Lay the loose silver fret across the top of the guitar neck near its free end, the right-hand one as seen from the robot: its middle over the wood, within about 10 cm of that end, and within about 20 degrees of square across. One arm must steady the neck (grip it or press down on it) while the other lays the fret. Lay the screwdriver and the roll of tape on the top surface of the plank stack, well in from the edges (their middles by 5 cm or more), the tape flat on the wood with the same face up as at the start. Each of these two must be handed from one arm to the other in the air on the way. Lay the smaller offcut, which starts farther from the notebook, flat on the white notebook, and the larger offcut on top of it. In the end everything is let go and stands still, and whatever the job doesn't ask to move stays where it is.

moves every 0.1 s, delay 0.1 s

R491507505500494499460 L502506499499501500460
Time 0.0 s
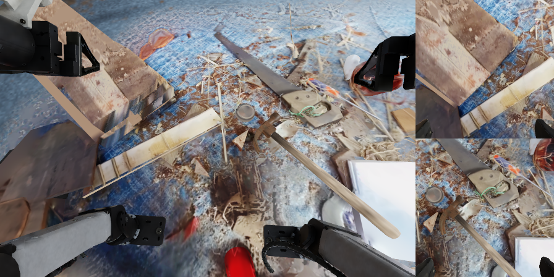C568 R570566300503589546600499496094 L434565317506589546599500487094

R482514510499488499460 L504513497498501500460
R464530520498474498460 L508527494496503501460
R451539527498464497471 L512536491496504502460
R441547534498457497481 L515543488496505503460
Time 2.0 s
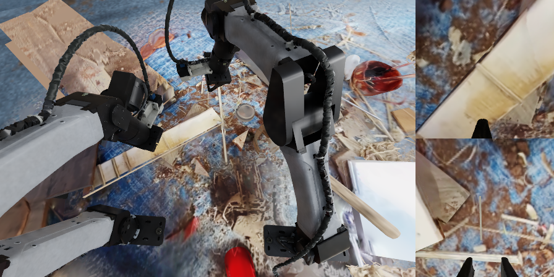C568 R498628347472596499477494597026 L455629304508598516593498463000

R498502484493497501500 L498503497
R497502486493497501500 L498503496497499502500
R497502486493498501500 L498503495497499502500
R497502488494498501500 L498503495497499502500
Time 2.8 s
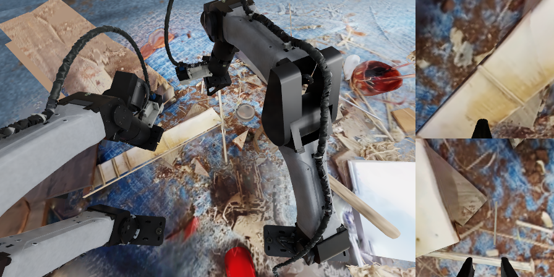C568 R497628344471595493475499597026 L454630303507599515593499464000

R501502500
R501502500
R502502500
R502502500
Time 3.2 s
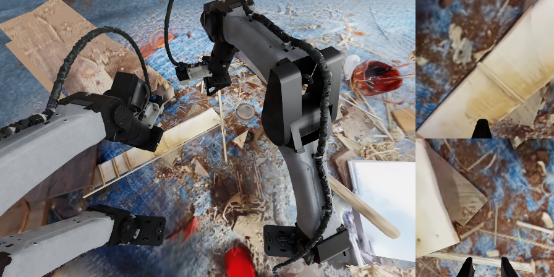C568 R498628343471595493475500597026 L454630303506599514593499464000

R501502500
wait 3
R500503502
R498505503
R497508504
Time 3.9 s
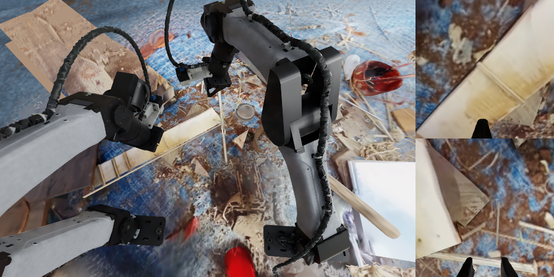C568 R498629343472596492475501597026 L454630303506599514593499464000

R496509505
R495508506
R494506507
R493504508
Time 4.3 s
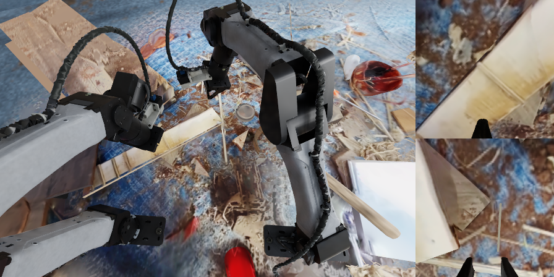C568 R498633343472596490475503597026 L454630303506599514593499464000

R492503509
R492502509503500501500
R492501509503500501500
R492501509503501501500
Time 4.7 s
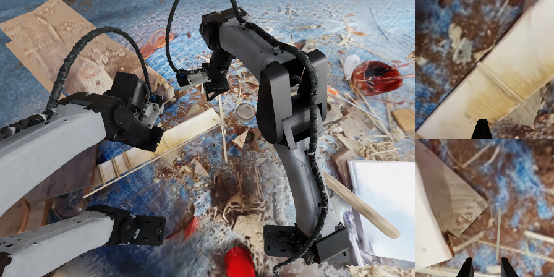C568 R496636344472596490474503597026 L454630303506599514593499464000

R492502509503501501500
R492500508503501501500
R493501508503501501500
R494502508503501501500
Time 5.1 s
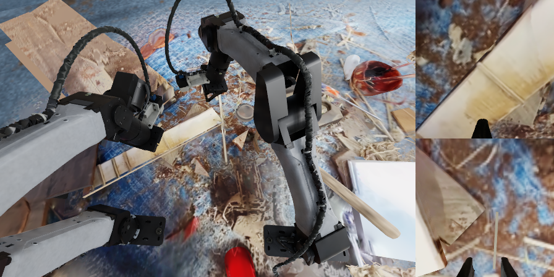C568 R496638345473596490474503596026 L454630303506599514593499464000

R495503507503501501500
R496504506503501501500
R496506505503501501500
R497508503
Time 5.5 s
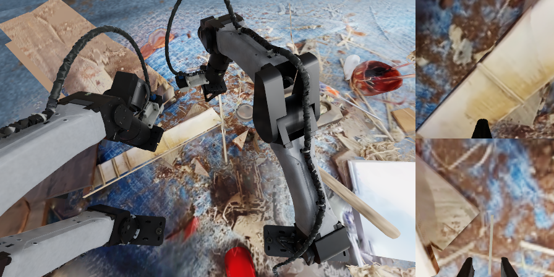C568 R495640345472596491474502597026 L454630303506599514593499464000

R497506504
R496504505
R500500500500500500500
hold
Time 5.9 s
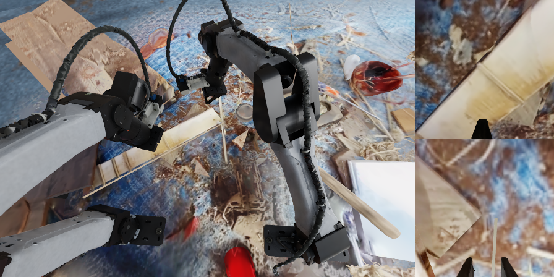C568 R495642345472596490474502597026 L454630303506599514593499464000

R500499500
R500498500
R500497500
R501496500
R501495500
R501495500
R500496500500500500495 L500504500500500499507
R500497500500500500495 L499508501
R500497500500500500494 L499512501
R500497501500500500494 L499516500
R500497501501500500494 L499518498
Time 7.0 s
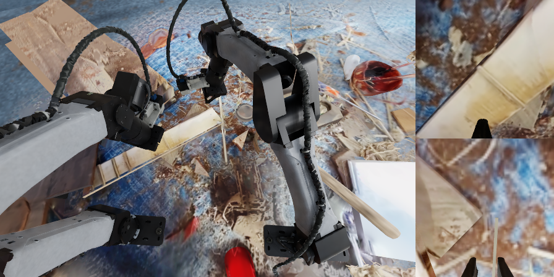C568 R495642345472596490474503596017 L455632304506599515593499464000

R500497501501500500494 L498519497
R500497501501500500494 L498519497
R500497501501500500495 L498519498
R500497502501500500495 L497519497
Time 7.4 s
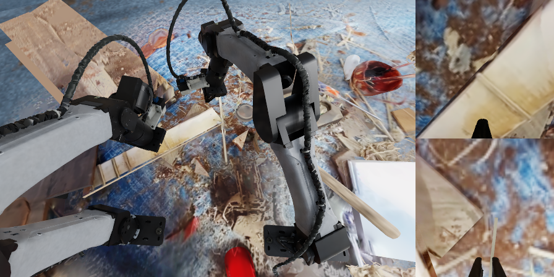C568 R495642345472596490474503596009 L455636304506599514593499464000

R500497502501500500495 L497518497
R500497501501500500495 L497514497
R500498501 L497511497
R500498501 L497511497
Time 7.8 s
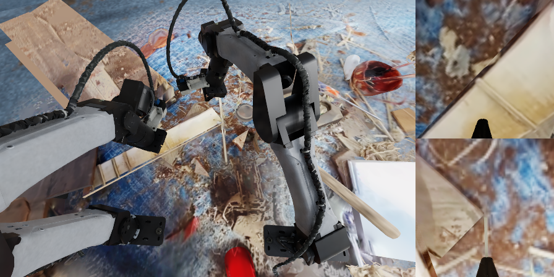C568 R495642345472596490474503596001 L455637305506599514593499464000

R500498501 L497511497
R500498501 L498511497
R500498501501500500507 L497511497
R500498501 L497511497
R500498501 L497511497
R500498501 L497511497
R500498501 L498511497
R500498501 L497511497
R500498501 L497511497
L497511497
L497511497
L497511497
L497511497
L497511497
L497511497
L497511497
L497511497
L497511497
L497511497
L497511497
L497511497
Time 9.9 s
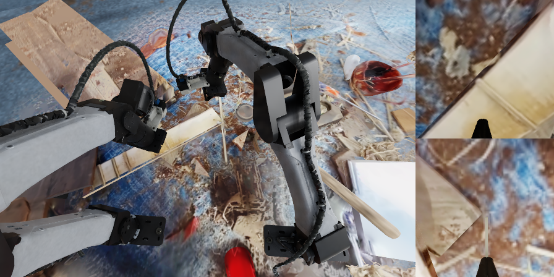C568 R496641345473596490474502597001 L455637305507599514593499464000

L497511497
R502494498500506500490 L497511497
R503488497500512500499 L497511497
R505475496500526500500 L497511497
R505464498502537501500 L498511497
R504462493503546501500 L497511497
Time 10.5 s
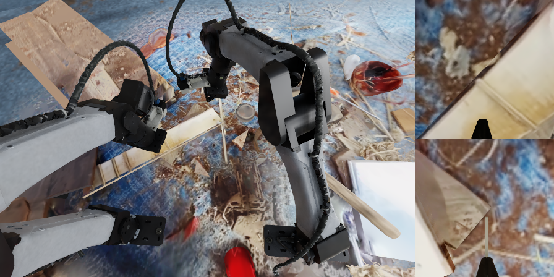C568 R498636341472596494491504600001 L455637305507599514593499464000

R501464490503551501500 L497511497
R495476484503554501500 L497511497
R489486480503555501500 L497511497
R487496474502556500500 L497511497
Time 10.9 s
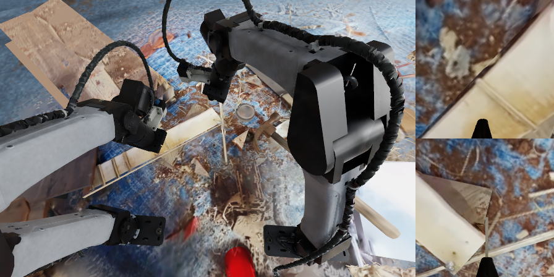C568 R499625330474596508537502593001 L455637305507599514593499464000

R486499474503557501500 L497511497
R488503482504552501500 L497511497
R491507489505547502500 L497511497
R495514500505534502500 L497511497
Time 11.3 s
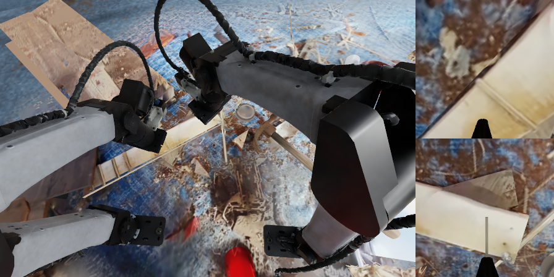C568 R493625317483597519574500568001 L455637305507599514593499464000

R498521505504522502500 L497511497
R499519510504513501500 L497511497
R497515512504508501500 L498511497
R496513511503505501500 L497511497
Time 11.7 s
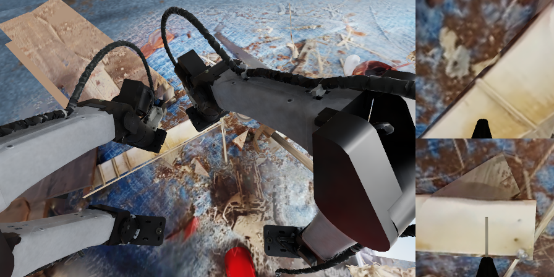C568 R493629316485596523584500555001 L455637305507599514593499464000

R497516509502503501500 L497511497
R498519506 L497511497
R499521505 L498511497
R498518506 L497511497
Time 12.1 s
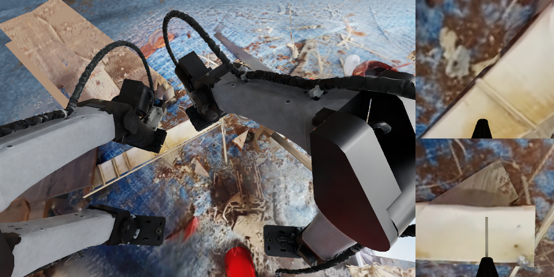C568 R493630316484596525584500554001 L455637305507599514593499464000

R498516506 L497511497
R499515506 L497511497
R499515505 L497511497
R500515504 L497511497
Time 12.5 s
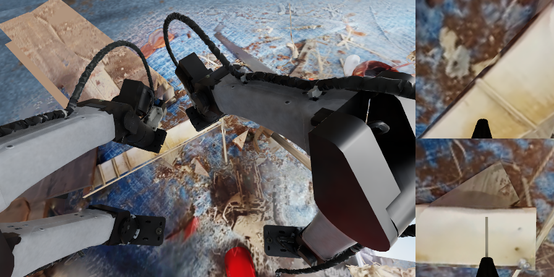C568 R493631317484595526584500554001 L455637305507599514593499464000

R500513503 L497511497
R501508503 L497511497
R500502503 L497511497
L497511497
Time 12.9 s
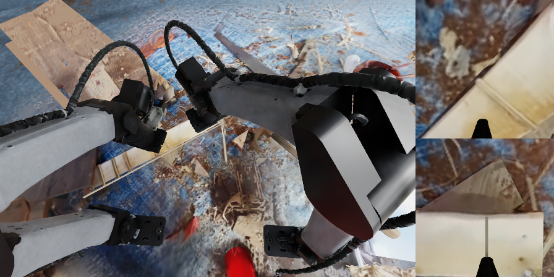C568 R492634318485596525585500553001 L455637305507599514593499464000

L497511497
L497511497
L497511497
R500500500500500499540 L497511497
R500499500500500500540 L497511497
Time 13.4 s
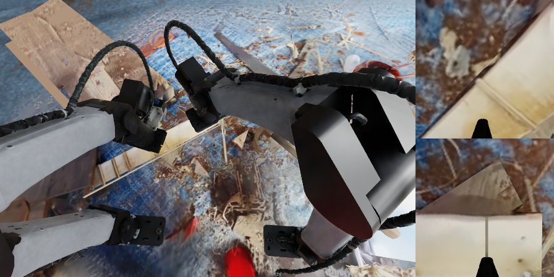C568 R492635318485596525585499552014 L455637305507599514593499464000

R500499500500500500525 L498511497
L497511497
R501486500 L497511497
R501473500 L497511497
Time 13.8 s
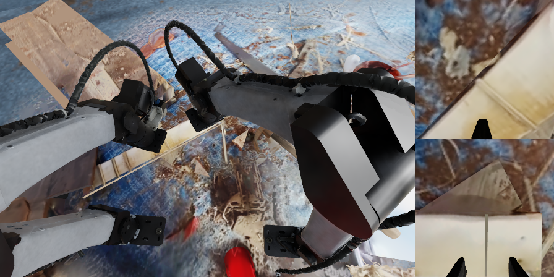C568 R493635318486596525585499552040 L455637305507599514593499464000

R522456505501498500500 L497511497
R541441510502495501500 L497511497
R566438514503492502500 L497511496
R576439516503489503500 L497511497
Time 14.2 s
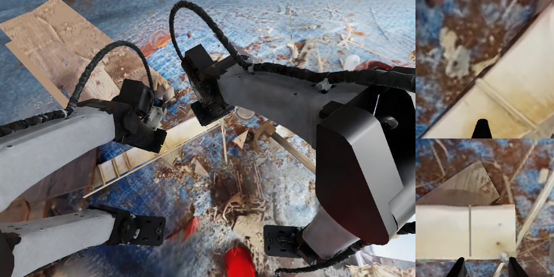C568 R504624322487596526586498551040 L455637305507599514593499464000

R579460514502485503500 L497511497
R577479510501482503500 L498511497
R576495509500480503500 L497499497
R574501509501480504500 L497487497
